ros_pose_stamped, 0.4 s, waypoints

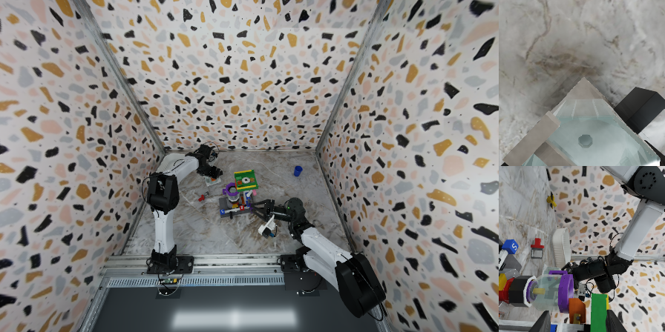R 188 -81 202, 25 97 -7, 6 6 100, 45. L 480 172 72, 31 -13 -94, -36 -93 1, 86. Camera -138 -48 898, 64 -2 -77, -1 -100 1
right_pose: {position: {x: 0.1879, y: -0.0805, z: 0.2021}, orientation: {x: 0.107, y: 0.725, z: 0.677, w: 0.071}}
right_gripper: {position: 0.0453}
left_pose: {position: {x: 0.4804, y: 0.1718, z: 0.0717}, orientation: {x: 0.969, y: -0.179, z: 0.166, w: 0.036}}
left_gripper: {position: 0.0863}

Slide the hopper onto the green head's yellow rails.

right_pose: {position: {x: 0.1956, y: -0.0773, z: 0.2170}, orientation: {x: 0.104, y: 0.711, z: 0.689, w: 0.095}}
right_gripper: {position: 0.0464}
left_pose: {position: {x: 0.4494, y: 0.1524, z: 0.1606}, orientation: {x: 0.975, y: -0.068, z: 0.206, w: 0.039}}
left_gripper: {position: 0.0448}
